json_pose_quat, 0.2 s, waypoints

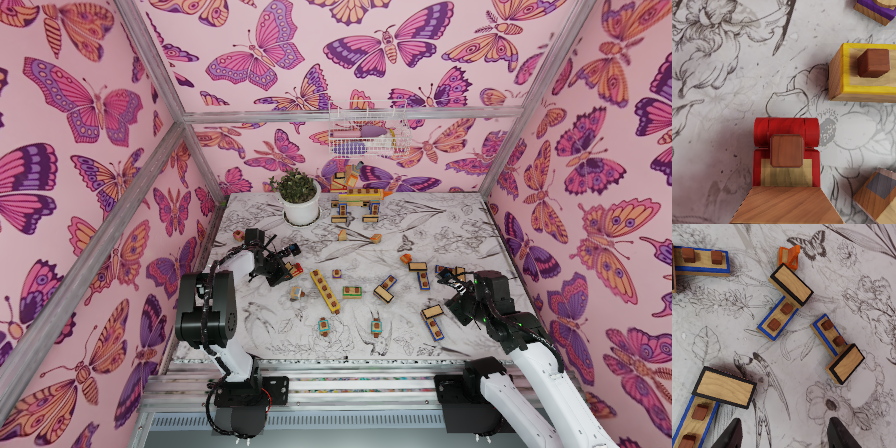R 214 -267 148, 64 11 -76, 55 -75 35, 49. L 349 235 41, 26 -46 -85, -86 -51 1, 31. Camera -121 59 908, 62 1 -79, -1 -100 -2
{"right": {"position": [0.214, -0.267, 0.148], "rotation": [0.070, 0.873, 0.343, 0.339], "gripper": 0.049}, "left": {"position": [0.349, 0.235, 0.041], "rotation": [0.140, 0.836, -0.476, 0.235], "gripper": 0.031}}

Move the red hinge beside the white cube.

{"right": {"position": [0.214, -0.268, 0.148], "rotation": [0.070, 0.872, 0.345, 0.339], "gripper": 0.050}, "left": {"position": [0.350, 0.235, 0.025], "rotation": [0.140, 0.827, -0.484, 0.248], "gripper": 0.000}}
